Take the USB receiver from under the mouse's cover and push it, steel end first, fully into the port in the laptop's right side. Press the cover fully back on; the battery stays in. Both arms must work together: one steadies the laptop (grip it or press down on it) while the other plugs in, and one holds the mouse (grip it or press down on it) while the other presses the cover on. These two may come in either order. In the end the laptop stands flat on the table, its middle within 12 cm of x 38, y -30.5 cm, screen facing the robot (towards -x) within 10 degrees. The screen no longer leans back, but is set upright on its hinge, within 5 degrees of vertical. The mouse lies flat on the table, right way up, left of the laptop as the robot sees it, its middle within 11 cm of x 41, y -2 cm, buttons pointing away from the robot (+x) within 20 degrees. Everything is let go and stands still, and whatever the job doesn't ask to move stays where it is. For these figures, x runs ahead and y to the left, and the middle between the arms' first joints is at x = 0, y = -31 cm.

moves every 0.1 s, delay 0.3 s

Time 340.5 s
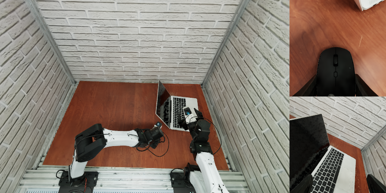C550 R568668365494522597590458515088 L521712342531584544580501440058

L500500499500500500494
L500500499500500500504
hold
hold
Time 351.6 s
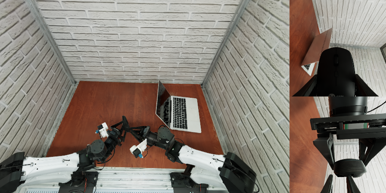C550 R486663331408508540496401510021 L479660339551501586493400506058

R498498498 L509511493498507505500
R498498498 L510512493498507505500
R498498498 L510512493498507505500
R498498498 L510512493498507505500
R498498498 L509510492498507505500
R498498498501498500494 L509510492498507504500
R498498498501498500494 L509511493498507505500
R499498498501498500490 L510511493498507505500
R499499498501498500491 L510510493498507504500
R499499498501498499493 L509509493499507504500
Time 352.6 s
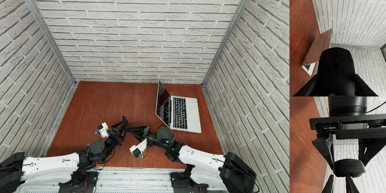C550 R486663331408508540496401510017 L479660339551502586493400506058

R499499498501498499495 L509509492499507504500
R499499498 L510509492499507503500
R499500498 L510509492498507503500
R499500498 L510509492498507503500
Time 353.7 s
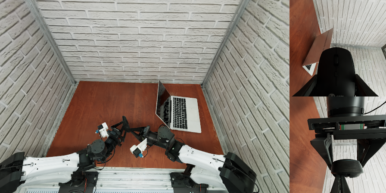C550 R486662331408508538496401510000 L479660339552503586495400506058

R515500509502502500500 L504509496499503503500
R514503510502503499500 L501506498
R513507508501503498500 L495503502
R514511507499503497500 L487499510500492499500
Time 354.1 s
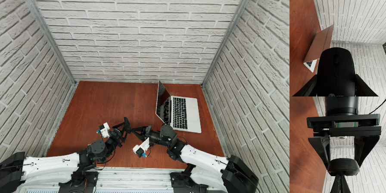C550 R488661331406507534496401510000 L482661337557504582496400507058

R515512507498503496500 L483497514501488499500
R516513507498503496500 L483498513501488499500
R513514505498503496500 L485498512501489499500
R510518503497503495500 L486497511501490499500
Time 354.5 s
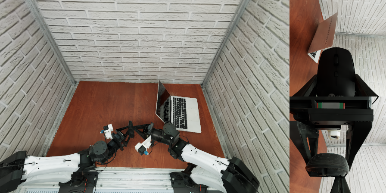C550 R490659333406504534499400507000 L486663333565507576499400509058

R507520502496502495500 L489495508501492498500
R508521502496503494500 L493495505501495498500
R508521503496503494500 L496495503501497498500
R508521503496503494500 L499496501
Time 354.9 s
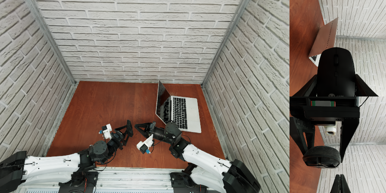C550 R492657334406502535500400506000 L484664335561507579500400509058

R507521503496503494500 L500497500
R505522501496502495500 L501497500
R503517500496501496500 L501498499
R502510500498501498500
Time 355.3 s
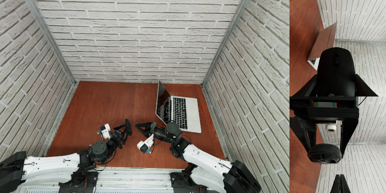C550 R493657335407502536500400505000 L482663336557506582499400508058

R500503501
hold
hold
hold
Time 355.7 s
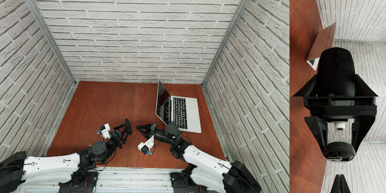C550 R494662334407507536496400509000 L482663336557505582498400508058

R496499498501499499521
R492499494501498499521
R492499495501498499513
R493499496
R496498500
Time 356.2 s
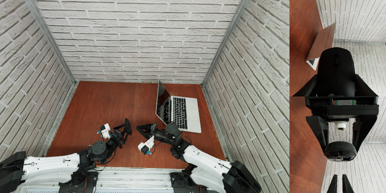C550 R494662334407507536495400508014 L482662336557505582497400508058

R497497500
R497497500
R497497500
R497497500
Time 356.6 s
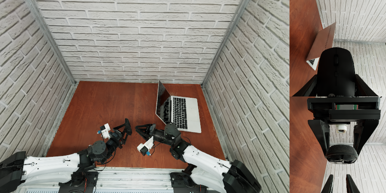C550 R493663333407508535494400508020 L482662336557505582497400508058

R497496500
R498495500
R499495500
R500497500
hold
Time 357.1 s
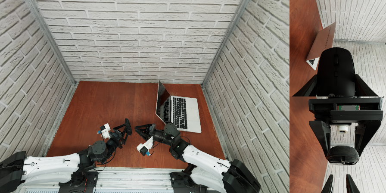C550 R492663333407509535494401508020 L482662336557505582498400508058

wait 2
R498501498
R495502496500502501500
R493503494500503502500
R493504494500504502500
R495506496499505502500
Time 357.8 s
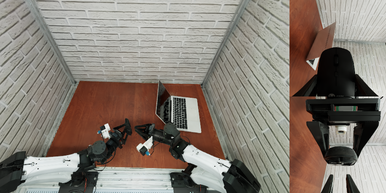C550 R492662333407508535494400508020 L482662336557505582497400508058

R497509497498505502500
R499510499498505502500
R498511498498504502500
R497510496498503502500
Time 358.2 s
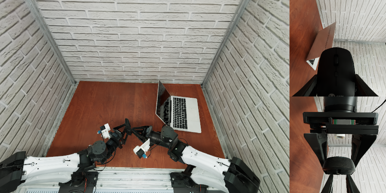C550 R489661330407507536495400506020 L482663336557505582498400508058

R497510494498502502500
R498509494 L502498500
R499509494 L503498499
R499508494497498500500 L503498499
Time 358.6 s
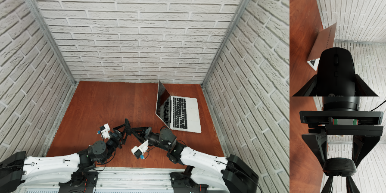C550 R488662331409505541497400506020 L482663336556506582498400508058

R499508493497497500500 L503498499
R499508493497497500500 L502498500
R499508493497497500500 L502498500
R499508493498497500500 L503498499
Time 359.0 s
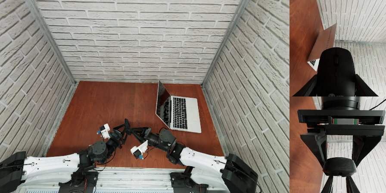C550 R488662331410505543498400506020 L482663336556506583499400508058

R498508494498497499500 L502498499
R498507494498497499500 L501497500
R497506495499497499500 L500496501
R497505495499497499500 L500496500
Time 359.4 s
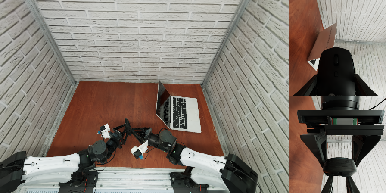C550 R488663331410504543499400507020 L482664336557506582499400508058

R497505495499498498500 L500496500
R498505495499498498500 L500496500
R498505495499498498500 L500496500
R498505495499497498500 L501496500
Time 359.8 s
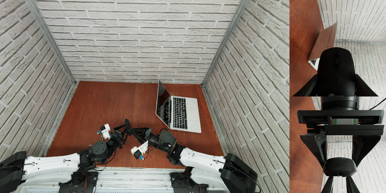C550 R488663331410503544500400507020 L482664336557506582499400508058

R498505495499497498500 L500496500
R498505495499497498500 L500496500
R498505495499497498500 L500496500
R498505495499497498500 L501496500
R498505495499497498500 L500496500
R498504495499497498500 L500496500
R498504495499497498500 L500496500
R498504496499497499500 L500497500
R498504496499497499500 L500497500
R498503496499497499500 L500497500
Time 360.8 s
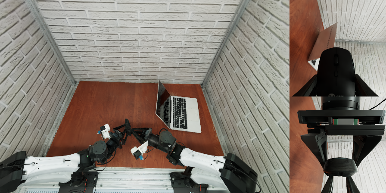C550 R488663331410504544499400507020 L482664336557506582499400508058

R498503496 L500497501
R498503496 L500497500
R498503496 L500497500
R498503496 L501497500
R498502496 L500497500
R498502496 L500497500
R498502496 L500497500
R498502496 L500497500
R498502496 L500497500
R498501496 L500497500
R499501496 L500497500
R499501496 L500497500
R497504496499498500500 L500497500
R496506495498498501500 L500497500
R496506495498498502500 L501497500
R496505495 L501497500
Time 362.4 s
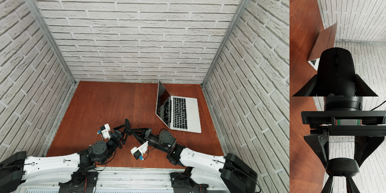C550 R488664330410505544498400508020 L482664336557506582499400508058

R496504495 L501497500
R496503495 L501497500
R496502495 L501497499
R497502495 L501497499
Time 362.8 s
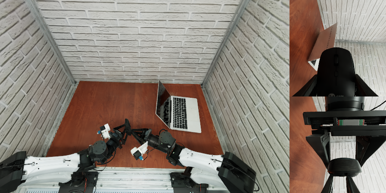C550 R488665330410504544500400509020 L482664336557506582499400508058

R497502495 L501497499
R497502495 L501497500
R497502495 L501497500
R497502496 L501497500
R497502496 L501497499
R497502495 L501497499
R497501495 L501497499
R497501495 L501497500
R497501495 L501497500
R497501494 L501497500
R497501494 L502497499
R497501494 L502497499
R497501494 L502497499
R497501494 L501497500
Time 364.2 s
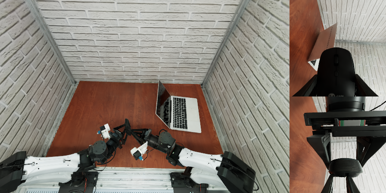C550 R488665330410504544500400509020 L482664336556506582499400508058

R497501494 L501497500
R497501494 L501497500
R497502494 L502497499
R497502494 L502497499
R497501494 L501497499
R497501494 L501497500
R497501494 L501497500
R497502494 L501497500
R497501494 L501497499
R497501494500497500494 L502497499
R497501494500497500494 L502497499
R497501494500497500490 L501498500
R497500495500497500492 L501498500
R498500496500498500493
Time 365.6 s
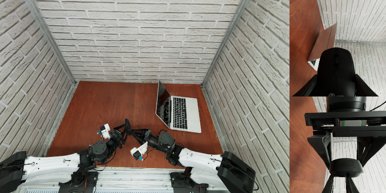C550 R488666330410504544500400509017 L482664336556506582499400508058

R498501496500498500495
R498500496500498500495
R501500498500498500504
R505501499
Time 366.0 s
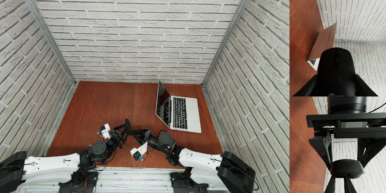C550 R487666330410504543500400509013 L482663336557506582499400508058

R508501500
R511501501
R514502504
R515503506 L497500502
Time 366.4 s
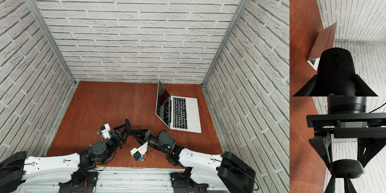C550 R488666330410504543500400509013 L482663336558506582498400508058

R514503508 L496501503499497501500
R515504511499504499500 L494501505499496501500
R516505513499505499500 L493502506499495501500
R517506514499506498500 L492504506499494502500
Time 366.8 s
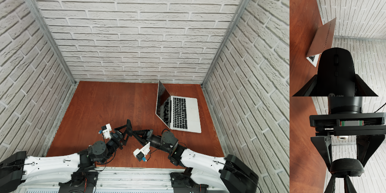C550 R490665328407503538500400509013 L484663334561505579498400508058

R517506513499506498500 L492504506499495502500
R517504514500506499500 L494503505500496502500
R515504513500506499500 L495503504500497502500
R513500516501508500500 L500505499
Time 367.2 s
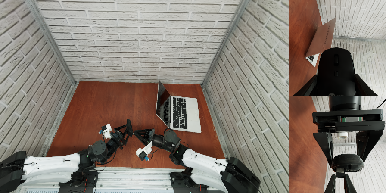C550 R492665329407503536500400510013 L484662335561505579497400508058

R511489520504511502500 L506510494499505504500
R511486522505512504500 L507511493499505505500
R512484523506513504500 L507511494499505504500
R512483523506513504500 L505511495499504504500
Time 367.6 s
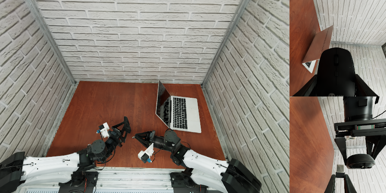C550 R493670326405509530495401515013 L481660338554503584494400507058

R510484521506512504500 L504510496499503504500
R507487517505510503500 L503510497499502504500
R505491513504508502500 L502509498499502504500
R503493509503505502500 L500508499499501503500
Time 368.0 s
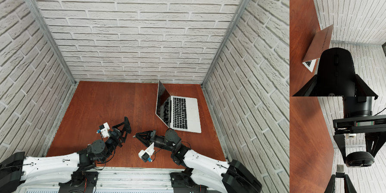C550 R494669327406508533496401514013 L482660337555503583494400507058

R502495506502503501500 L500505499
R500497503
hold
hold
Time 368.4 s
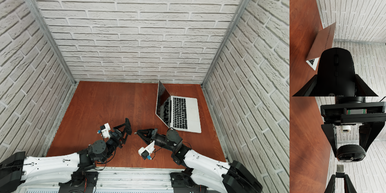C550 R495667331408505539499401511013 L482663336557506582498400508058

hold
hold
hold
hold
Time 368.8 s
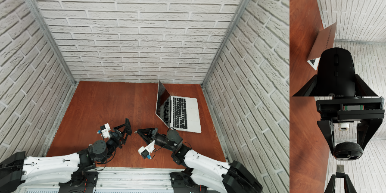C550 R496667332409505541499400510013 L482663336557506582498400509058

R499498499
R499498499
hold
hold
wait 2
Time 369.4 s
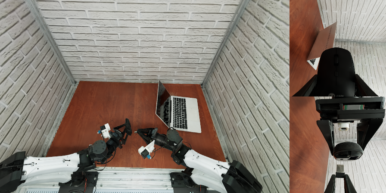C550 R496666332409504541500400510013 L482663336557506582498400509058

R510497503495502504500 L504507495503505511500
R519494506490504507500 L509516490505511522500
R528492508485506510500 L513523485506516531500
R530496505482505511500 L516525481507520536500
R529504504478504510500 L517524480507521537500
R528511503476503510500 L518523479508522538500
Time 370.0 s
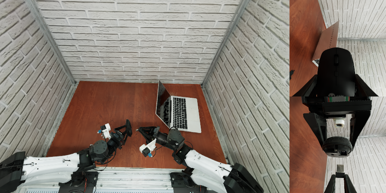C550 R499663334410500544505401511013 L483666335560511580510401506058

R527513503475503510500 L517526479507522539500
R527513503474502510500 L516529480507522540500
R526512504474502510500 L514531480507522541500
R526512504474502511500 L512531480507522540500
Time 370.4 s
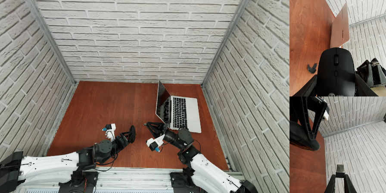C550 R509656337415494552520405522013 L488673330567529568544411495058

R525510504474502511500 L511530480507522540500
R525507504475502512500 L510529481507521540500
R525504504475502513500 L509528482507521540500
R524500504476501514500 L507529483508520539500
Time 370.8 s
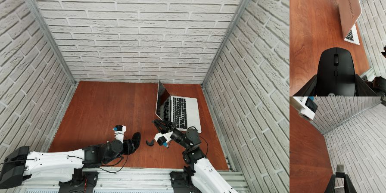C550 R519654340420493559534413536013 L493682324564552557572435477058

R524498504477501514500 L504529485508519538500
R524498504478501514500 L502528487508518537500
R524497503478501514500 L499525496507513531500
R523498503477501515500 L498522502506510524500
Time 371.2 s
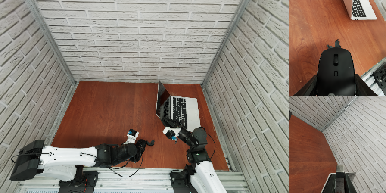C550 R529653344425494566547425547013 L499690318553571547584467456058

R520499503479501514500 L494519509505505516500
R517501502480500513500 L494515512504502509500
R512504502482499511500 L496509512503500505500
R509505501485499509500 L498507512502499502500
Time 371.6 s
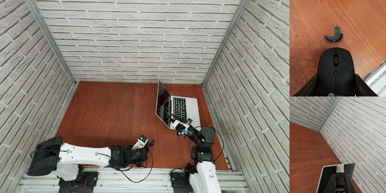C550 R539648346430495571559440554013 L501699315538581544581493442058

R503506499489498507500 L497506510502498502500
R500507498492498505500 L496505508501498502500
R499507499494499503500 L496504506501498502500
R500507499494499502500 L495504505501498502500
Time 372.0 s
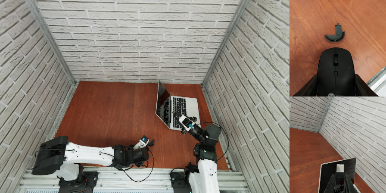C550 R544647347432498573565452559013 L501701316536582544580498439058

R500506500495499502500 L495504505501498502500
R500506500495499502500 L495504505501498502500
R500505500497500502500 L495504505501498502500
R500503500 L495504504
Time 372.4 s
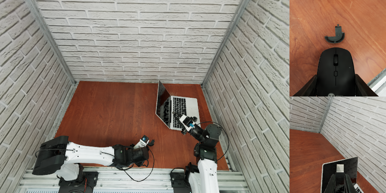C550 R544647347431499573565455561013 L502702317536582544579498439058

R501502500 L497502502
R501502500 L498501501
R500502500
R500502500
